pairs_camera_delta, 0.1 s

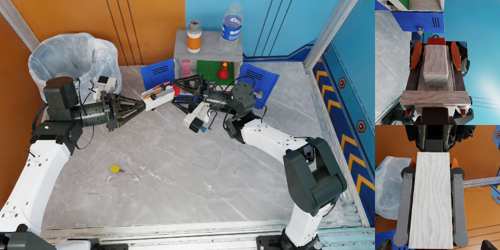R -35 -96 688, -97 -21 -7, 17 -50 -85, 79. L -132 -49 646, 93 -19 30, 16 -51 -84, 22. Camera 860, 0 -47 -88

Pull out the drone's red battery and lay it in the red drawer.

R: position x=+2 y=-6 z=+10 rotation rx=+0.5 ry=-4.3 rz=-7.2 grip=+2 | L: position x=+0 y=+0 z=+0 rotation rx=+0.0 ry=+0.1 rz=+0.1 grip=-22
